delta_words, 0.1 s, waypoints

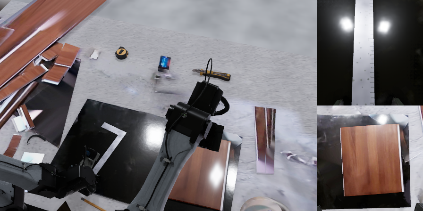R 100 722 458, 13 89 44, 96 0 -29, 92. L -236 1014 474, 31 76 58, 88 0 -47, 49. Camera 1035, 0 79 61, 100 0 0

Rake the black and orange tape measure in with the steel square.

R right 0 L left 5 down 7 near 2 tipnear 2 tipleft 2 close 1
